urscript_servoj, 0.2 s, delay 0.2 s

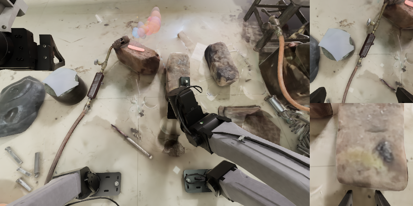R joints 31 70 26 -5 22 24, 282 -109 57, 69 -1 -72, -3 -100 -1, 31. L joints 12 77 98 -83 6 11, 281 256 304, 47 1 -89, 0 -100 -1, 92. Camera 54 1 555, 41 -3 -91, -3 -100 2
servoj([0.5350, 1.2272, 0.4475, -0.0908, 0.3879, 0.4238]) # right
rq_move(170) # right
servoj([0.2128, 1.3496, 1.7142, -1.4508, 0.1089, 0.1960]) # left
rq_move(0) # left

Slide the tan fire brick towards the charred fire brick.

servoj([0.3889, 1.2373, 0.4707, 0.0975, 0.2635, 0.2234]) # right
rq_move(173) # right
